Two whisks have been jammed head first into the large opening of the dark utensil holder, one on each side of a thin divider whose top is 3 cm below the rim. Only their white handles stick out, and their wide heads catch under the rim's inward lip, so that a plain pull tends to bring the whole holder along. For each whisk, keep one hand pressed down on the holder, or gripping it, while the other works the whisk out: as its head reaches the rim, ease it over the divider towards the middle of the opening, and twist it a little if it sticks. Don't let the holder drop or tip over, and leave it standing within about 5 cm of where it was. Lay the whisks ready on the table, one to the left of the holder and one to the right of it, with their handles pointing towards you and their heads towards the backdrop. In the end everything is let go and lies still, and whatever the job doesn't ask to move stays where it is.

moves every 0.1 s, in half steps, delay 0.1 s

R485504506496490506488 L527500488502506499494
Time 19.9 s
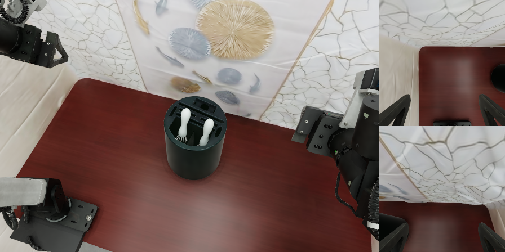C561 R566601311522553582597501474094 L419604353513586549596501472094

R468508512493478511488 L554502473502514499494
R460508513492472514494 L565500467504516499500
R452504516491468516488 L567490462507514497493
R446500516492464518488 L564484461509512497493
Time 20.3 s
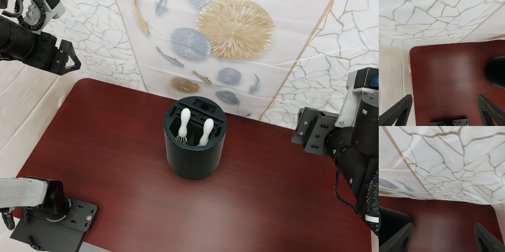C561 R562603312513556582598504481080 L428606350519588545593499463087

R448490515496466518493 L560486465509510497500
R447488513496464518488 L560490465509510497494
R445486512497462520488 L560492467509510497494
R447482511499464520494 L557490470509508497500
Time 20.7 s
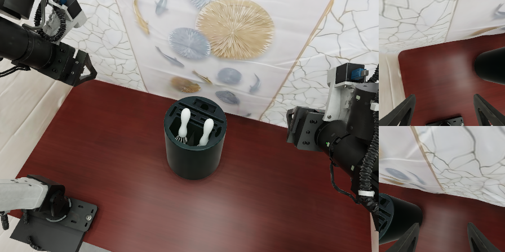C561 R556607315497563578599512495062 L440606343525587543588499452078

R443486513497462520488 L558488472511508496493
R441488513495460521488 L562488471511508496493
R445486512496462518493 L556488473511508496500
R445486512497462520488 L558486472511508494493
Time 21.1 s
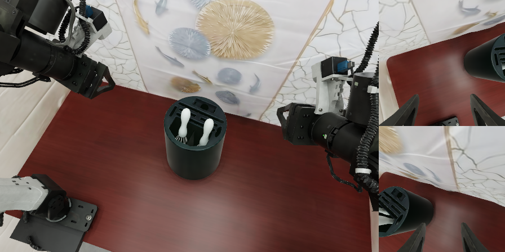C561 R549609318479565573597521509048 L452607337530586542582499443070

R441486509497460520488 L560488473511508494493
R448484509497464520494 L559490476509508495500
R446484510497462520488 L564492478509508495494
R443484508496460523488 L570496480507508497494
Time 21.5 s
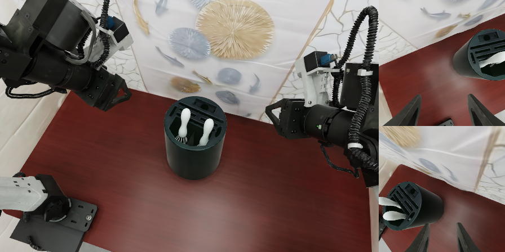C561 R543610321463566565593530523033 L463606330536584540576499435062

R447484507497462520493 L567496484507508497500
R445486508498462522487 L570492482509508495493
R446486505497462520488 L568482483510508492493
R449484506497464520494 L568478483511508489500
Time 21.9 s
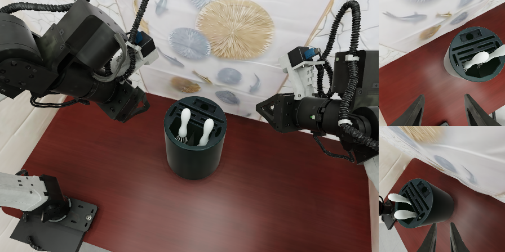C561 R536612323448565555585539535015 L474608325538585537570500428053

R460480502498472518500 L549474494509504490500
R463480497499476515488 L540472500511502489494
R466478495499476515488 L536470499509502490494
R467480497499478515500 L539472496509504490500
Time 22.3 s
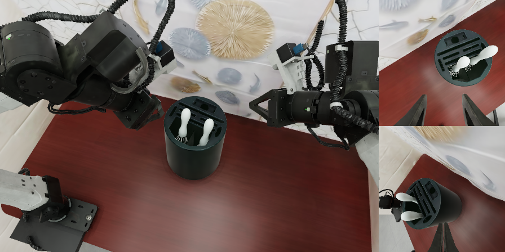C561 R532613325438563547579545542001 L481609321541584535565500424047

R471484498499480513500 L537474497509502490500
R473486495498482511500 L532476501509500490500
R474482495500484511500 L529474502507500491500
R475480496500484511500 L527474503507500491500
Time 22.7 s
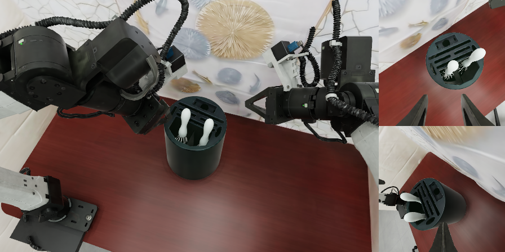C561 R530613326434562542574549546000 L485609319543584535562501422045

R474482495500484511500 L527472503507500491500
R474482495500484511500 L526474501507500491500
R476484492500484511500 L522474502507500491500
R478484493499486509500 L517474504508498493500
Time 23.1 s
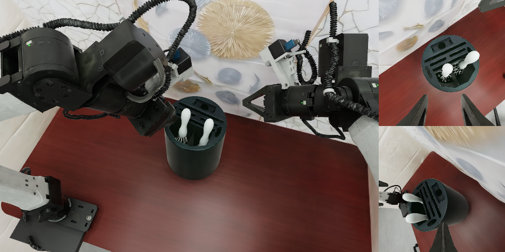C561 R529613327431561539572550548000 L488609318544583534561500421045

R482482492501488508500 L514474508508498493500
R482482492500490506500 L512474508508496493500
R484482491500492506500 L510476509506496493500
R484482491500492506500 L510476509506496493500
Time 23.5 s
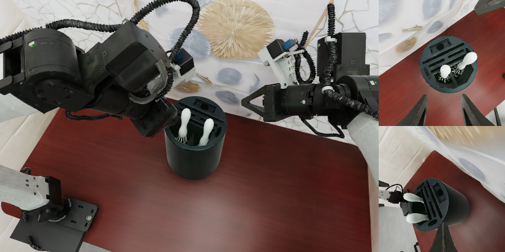C561 R528613327430560538570551549000 L489609318544583534560501420045

R485482493500492506500 L509476507505496492500
R486482492500492506500 L507476508506496493500
R486482492500492506500 L507476508506498493500
R485482493500492506500 L507476508506498493500
R485482493500492506500 L507476508506498493500
R485482493500492506500 L507476508506498493500
R485482493500492506500 L507476508506496493500
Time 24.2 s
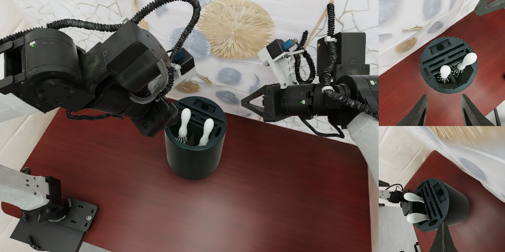C561 R528613327430560538570551549000 L489609318544583534561501420045

R485482493500492506500 L505480507506498493500
R485482493500492506500 L504488505505498496500
R487486494500494506500 L503494503
R492494495500496504500 L503494501
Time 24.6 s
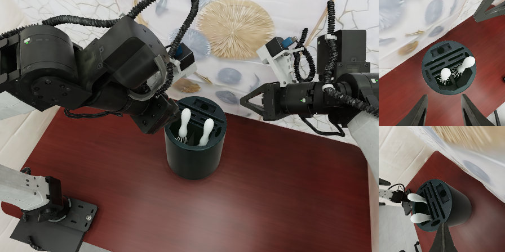C561 R527611326428559537569552551000 L490607319546581536561501421045

R497500497 L503494501
L503494501
L503496501
L503494501
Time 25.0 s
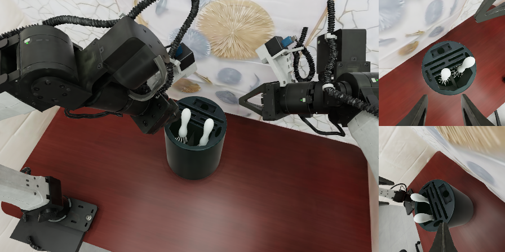C561 R526611326427558536568553552000 L490606319546581536561501421045

L503494501
L503496501
L503496501
L503496501
L503496501
R484526502 L510508505
R466550506 L517520506
R465554509 L515524507
R472552517502506499500 L518540508499502503500
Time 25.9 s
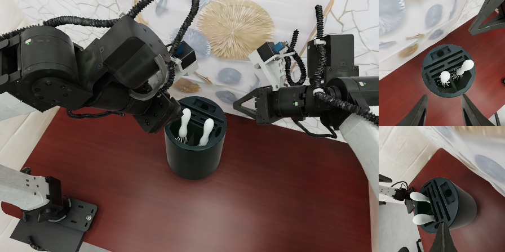C561 R522615325425559532565554553000 L491606319547580537561501421045

R481544529508510499500 L521544509
R488548526507510497500 L526550512
R494542524509510497500 L526550512
R505536524509512495500 L525546510
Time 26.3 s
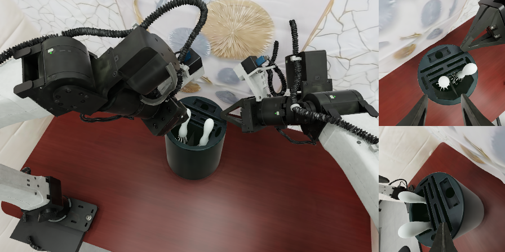C561 R517623325424558530564556553000 L494611320547580537561501421045

R508534522509510495500 L523542511
R513540519505510492500 L521538511
R516546513505510490500 L518536513
R518550508500510489500 L512532510
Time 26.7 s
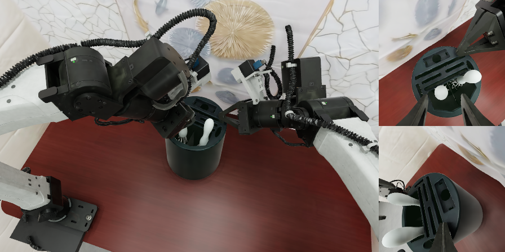C561 R517626326424556532563555555000 L497616322547580537561501421045

R522558502495510487500 L508528510
R527564498491512482500 L507526506
R528570496489512481500 L504526505
R532576494486512480500 L502528506
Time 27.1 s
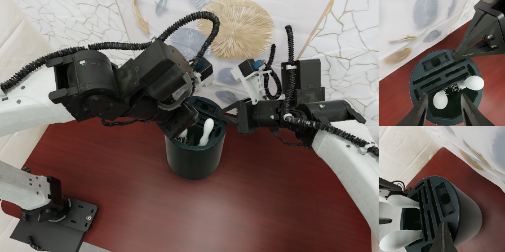C561 R516626327423554533562553557000 L499617323548579538561501421045

R534582494485512478500 L502528506
R535588491483514477500 L502528506
R534592489480514475500 L501528504
R534592489478514476500 L501526502497504503500
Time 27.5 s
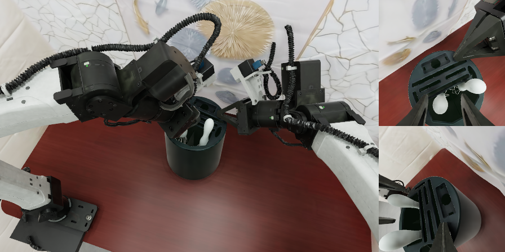C561 R516626327422553534561552560000 L500618323548579538561501421045

R535590491478516476500 L499524503497504503500
R534590489476516477500 L499522503497504503500
R534590489476516477500 L498520501497504503500
R536590489476516477500 L498520501497504503500
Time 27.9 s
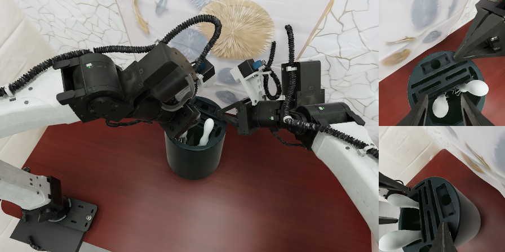C561 R516626327422553534561551561000 L500619324548579538561501421045

R536590489476516477500 L496520500495504504500
R534590489476516477500 L496520500495504504500
R534590489476516477500 L496520500495504504500
R534590489476516477500 L497520499495504504500
R534590489476516477500 L497520497495504504500
R534590489476516477500 L497520497495504504500
R534590489476516477500 L497520499495504504500
R534590489476516477500 L497520497495504504500
R534590489476516475500 L497520497495504504500
R534590489476516475500 L497520497495504504500
R536590489474516476500 L497520497495504504500
R536590489474516476500 L497520497495504504500
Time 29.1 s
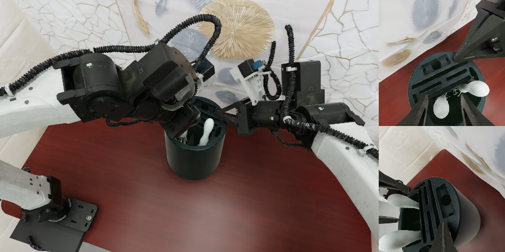C561 R516626327422552535561551561000 L500619324548579538561501421045

R536590489474516476500 L497516499
R534590489475516477500 L497510499
R536590489475516477500 L500506500
R534590489474516476500 L500504500
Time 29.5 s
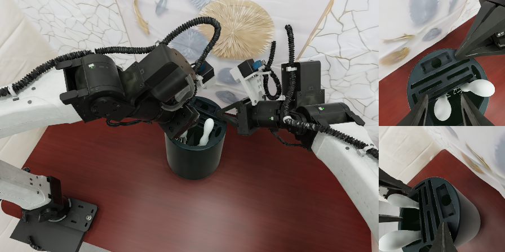C561 R516626327422552535561550561000 L500621324547580537560501420045

R534590487474516476500 L500504500
R534590487475516477500
R536590489474516476500
R536590489474516476500
R534590487474516476500 L500504500501500502460
R534590487474516476500 L500504500501500502460
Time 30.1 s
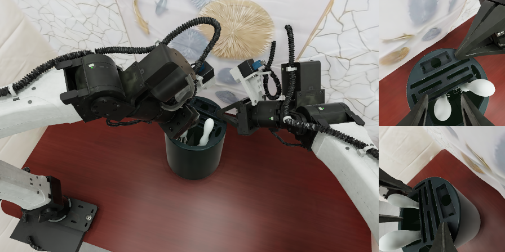C561 R516626327422552535561550561000 L500621324547580536560501420035

R536590489475516477500 L500504500501500502476
R536590489475516477500 L500502500500500500486
R536590489474516476500 L499502498500500500486
R534590487474516476500 L499502498500500500486
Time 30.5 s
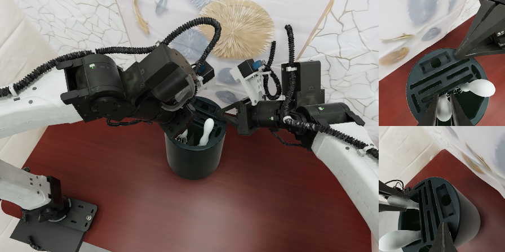C561 R516626327422552535561550561000 L500621324547580536560501420016

R534590487475516477500 L505468490509500501490
R534590489475516477500 L508434482519502499490
R536590489474516476500 L512404476529502502490
R534590487474516476500 L517382472536502499490
R534590487475516477500 L516378475535500496490
R534590489475516477500 L518382480531498493490
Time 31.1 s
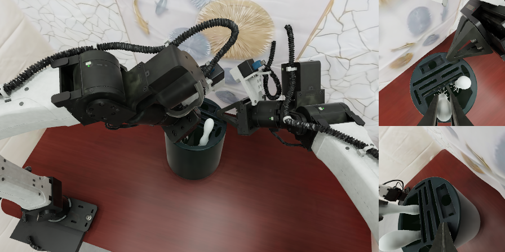C561 R516626327422552535561550561000 L502612319545579543556513418016

R536590489474516476500 L512388493522496485490
R534590487474516476500 L510392503514494480490
R534590487475516477500 L507398506507492472490
R534590489475516477500 L508400505503492469490
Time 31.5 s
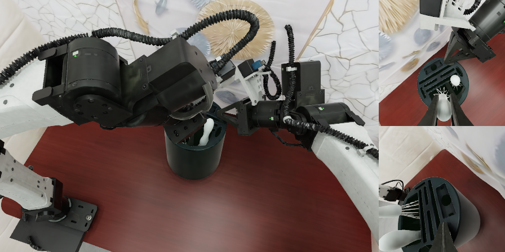C561 R516626327422552535561550561000 L503603317544576547554519418016

R536590489474518476500 L508402504502492465490
R534590487474516476500 L507404502499492464490
R534590489475516477500 L504402499499494464490
R536590489475518477500 L498394494499496464490
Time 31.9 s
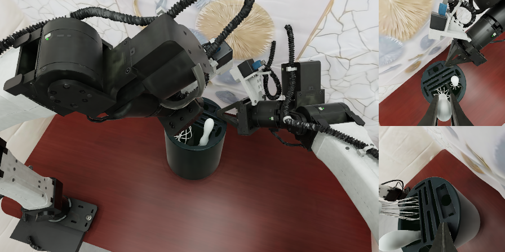C561 R516626328422552535561550562000 L502595316547574547556516419015

R536590489474518476500 L499406496501496468490
R534592487474516476500 L501420497502496471490
R536590487472516476500 L501438502504494475490
R536592487472518476500 L499454503504494482490
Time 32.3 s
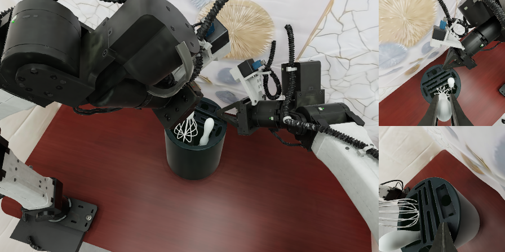C561 R516626328422552535561550562000 L502588315553571546557510418015

R536590487472518476500 L499458503504494483490
R536590487472516476500 L500458504504496483490
R536590489472518476500 L500458504504496483490
R536590487472518476500 L500458504504496483490
R536590487472516476500 L499458503504494483490
R536590487472518476500 L499458503504494483490
R536590487472518476500 L499462503504496483490
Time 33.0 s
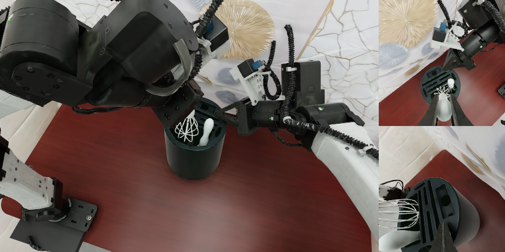C561 R516626328422552535561550562000 L502587315554571546557510419015

R536590487472516476500 L498464505503496486490
R536590489472518476500 L500464504503496486490
R536590487472518476500 L499466503503496486490
R536590487472516476500 L499466503504496488490
R536590487472518476500 L499466503504496488490
R536590487472516476500 L499468503504496488490
R536590487472516476500 L499470503504496488490
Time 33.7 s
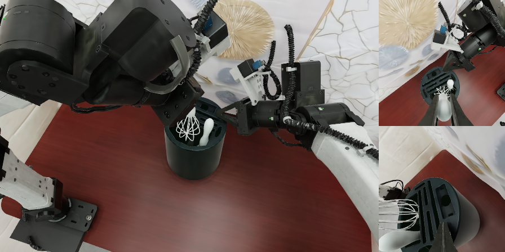C561 R516626328422552535561550562000 L503586315555570546558509419015

R536590487472518476500 L499472503505496490490
R536590487472516476500 L497474503505496490490
R536590487472516476500 L497474503505496490490
R536590487472516476500 L497474503505496490490
R536590487472516476500 L497474503503496490490
R536590487472516476500 L497474503503496490490
R536590487472516476500 L495474504503496490490
R536590487472516476500 L482446492512486481509
R536590487472516476500 L468418482519476471500
R536590487472516476500 L443404496523468466500
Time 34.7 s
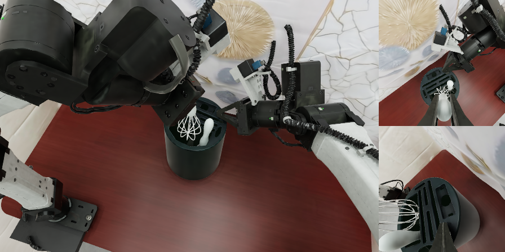C561 R516626328422552535561550562000 L503585315555568548559509420016

R536590487472516476500 L418400516525462463500
R536590487472516476500 L401426550521462471500
R536590487472516476500 L399460566519464482500
R536590487472516476500 L410490572514468493500
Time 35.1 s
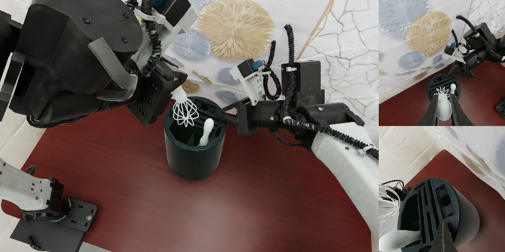C561 R516626328422552535561550562000 L493573315558554561569506428016

R536590487472516476500 L442498556511476496500
R536590487472518476500 L447502552511482496500
R536590487472518476500 L442504551511484496500
R536590487472518476500 L428508563513482495500
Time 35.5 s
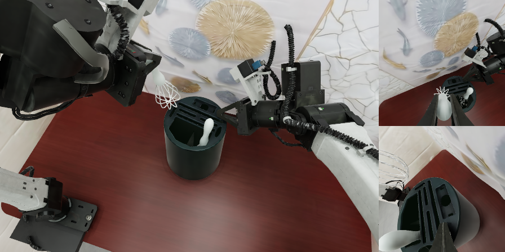C561 R516626328422552535561550562000 L484575324551550570578507438016

R536590487472518476500 L436518556514482491500
R536590487472518476500 L449534547515486488500
R536590487472518476500 L466546540513488489500
R536590487472518476500 L477550541515488488500
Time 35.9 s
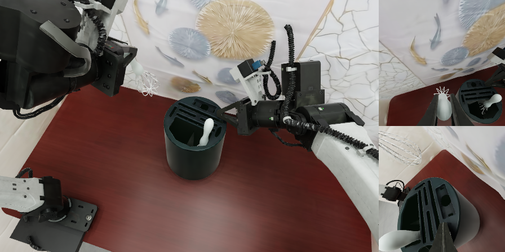C561 R516626328422552535561550562000 L472581334542546578585509448016

R536590487472518476500 L482550539515488484500
R536590489472518476500 L482552539517486483500
R536590489472518476500 L487528528515490484500
R536590489472518476500 L487524528517488483500
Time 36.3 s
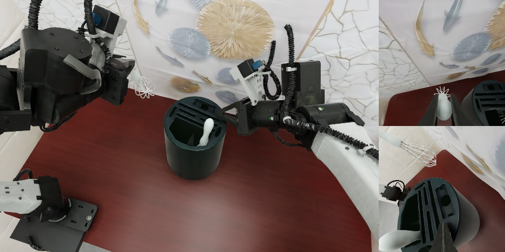C561 R516626328422552535561550562000 L468595340537542583589509455016

R536590487472518476500 L485530529517486483500
R536590489472518476500 L476550532518482485500
R536590487472518476500 L480530527515484488500
R536590487472518476500 L486530520514486486500
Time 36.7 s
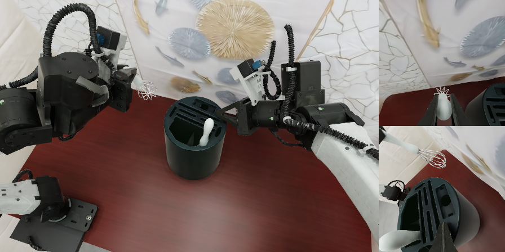C561 R516626328422552535561550562000 L467605343535537586591507460016

R536590487472518476500 L489532515516488486500
R536590489472518476500 L486558514515486488500
R536590489472518476500 L487540511512488491500
R536590489472518476500 L491534510513488489500
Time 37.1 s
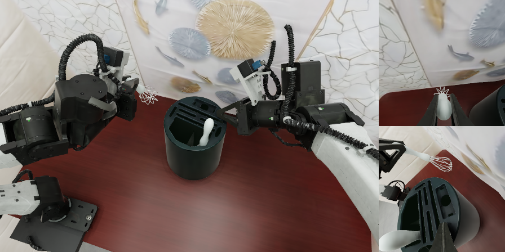C561 R516626328422552535561550562000 L466616345532533589593506464016

R536590489472518476500 L495536508514488486500
R536590489472518476500 L494562507513486489500
R536590487472518476500 L493546505510488492500
R536590487472518476500 L500544504507490491500
